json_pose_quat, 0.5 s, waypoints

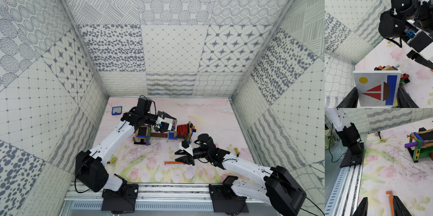R 155 -18 148, -5 93 -37, 97 -4 -23, 35. L 275 14 304, -1 -94 -35, -73 24 -64, 55. Camera -95 65 906, 62 1 -78, 1 -100 0
{"right": {"position": [0.155, -0.018, 0.148], "rotation": [0.453, -0.638, -0.525, -0.335], "gripper": 0.035}, "left": {"position": [0.275, 0.014, 0.304], "rotation": [0.230, 0.324, -0.755, 0.522], "gripper": 0.055}}

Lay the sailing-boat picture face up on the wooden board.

{"right": {"position": [0.161, -0.083, 0.056], "rotation": [0.275, -0.643, -0.662, -0.270], "gripper": 0.034}, "left": {"position": [0.321, 0.059, 0.244], "rotation": [0.248, 0.656, -0.620, 0.350], "gripper": 0.014}}
